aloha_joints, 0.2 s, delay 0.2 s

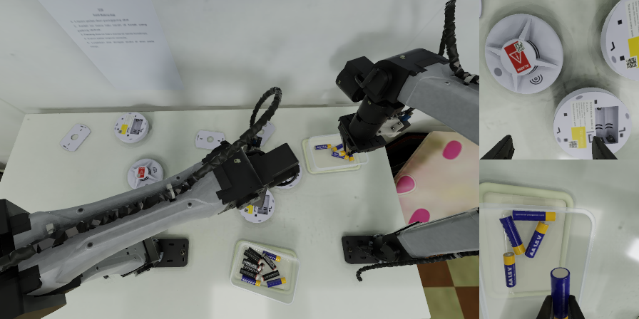R joints 21 100 78 -80 2 99, 250 -223 104, -18 -11 -98, -96 -20 19, 13. L joints -63 88 66 -60 -9 -46, 156 62 102, 20 -4 -98, -28 -96 -2, 66. Camera 43 73 624, 33 -1 -94, -2 -100 0
[-1.102, 1.534, 1.144, -1.048, -0.163, -0.804, 0.71, 0.358, 1.737, 1.363, -1.400, 0.040, 1.724, 0.14]

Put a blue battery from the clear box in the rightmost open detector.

[-0.873, 1.510, 1.153, -1.039, -0.042, -0.176, 0.79, 0.478, 1.702, 1.400, -1.446, 0.002, 1.481, 0.09]
